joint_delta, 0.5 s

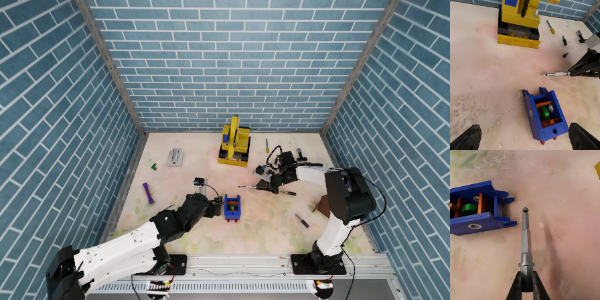R joints 14 104 57 -25 -46 -58, 315 -106 65, 3 75 -67, 98 -14 -12, 12. L joints -55 49 29 -17 -23 -36, 214 115 160, 74 -38 -56, -26 -92 29, 91. Camera -130 62 874, 64 -1 -77, 0 -100 1

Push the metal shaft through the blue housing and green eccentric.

R442514405426401371488 L291751550534221290501
